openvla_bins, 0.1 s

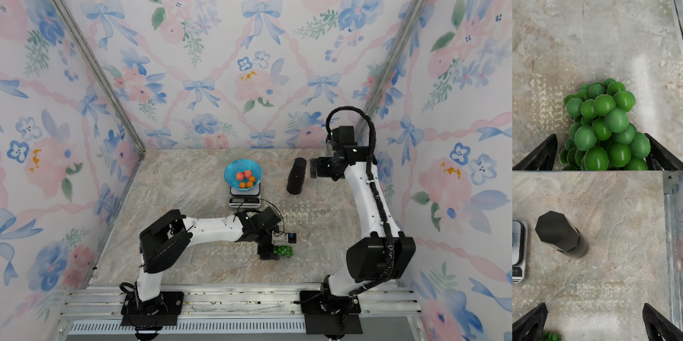R 253 3 804, 0 15 99, 100 0 0, 91. L 82 298 848, 53 57 63, -10 78 -62, 80. Camera 885, 0 -63 -78

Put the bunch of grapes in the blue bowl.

128 128 128 128 128 128 255 128 128 128 128 127 128 195
